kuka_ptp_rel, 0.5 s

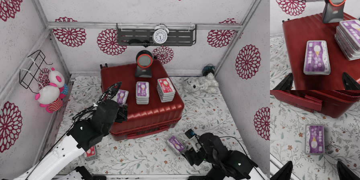R joints 39 28 30 -54 1 3, 136 -196 119, 49 36 -79, 60 -80 0, 80. L joints -42 58 59 -33 -27 -16, 275 150 296, 87 -18 -46, -21 -98 0, 86. Camera -121 77 879, 64 -2 -77, -1 -100 1

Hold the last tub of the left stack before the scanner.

R: GRIP(80.4)
L: PTP_REL {A1 0.11, A2 0.10, A3 -0.16, A4 0.50, A5 0.17, A6 0.13}
L: GRIP(87.8)
